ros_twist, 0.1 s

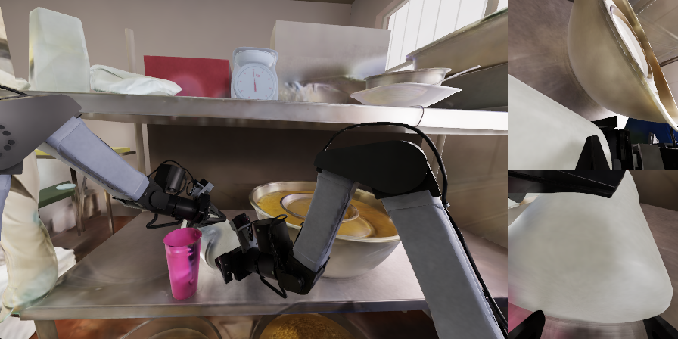R 343 25 45, 71 61 -34, 65 -76 -1, 92. L 388 59 136, 33 -86 -39, -47 -51 72, 0. Camera -140 -6 391, 98 -5 -19, -5 -100 3

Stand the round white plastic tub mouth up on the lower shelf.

right_twist: {linear: {x: -0.002, y: 0.001, z: -0.006}, angular: {x: 0.00, y: 0.00, z: 0.00}}
right_gripper: {position: 0.092}
left_twist: {linear: {x: 0.000, y: 0.000, z: 0.000}, angular: {x: 0.00, y: 0.00, z: 0.00}}
left_gripper: {position: 0.000}
